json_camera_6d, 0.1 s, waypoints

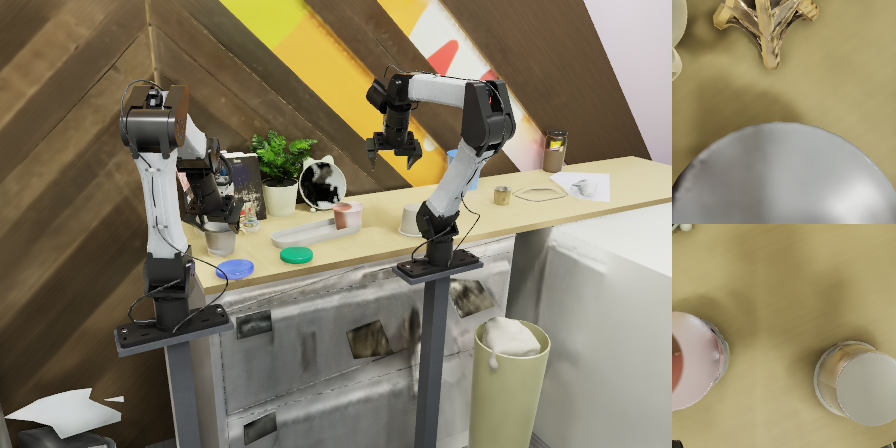R 145 -153 1426, -3 67 74, 100 -4 7, 91. L -288 11 1347, 9 66 74, 98 6 -18, 88. Camera 555, 0 -93 -36
{"right": {"position": [0.145, -0.153, 1.426], "rotation": [-0.074, -0.741, 0.668, 0.997, -0.035, 0.071], "gripper": 0.091}, "left": {"position": [-0.288, 0.011, 1.347], "rotation": [0.169, -0.748, 0.642, 0.981, 0.065, -0.183], "gripper": 0.088}}

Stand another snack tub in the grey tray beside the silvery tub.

{"right": {"position": [0.146, -0.153, 1.426], "rotation": [-0.072, -0.743, 0.665, 0.997, -0.036, 0.067], "gripper": 0.092}, "left": {"position": [-0.285, -0.026, 1.338], "rotation": [0.156, -0.773, 0.616, 0.984, 0.065, -0.167], "gripper": 0.070}}
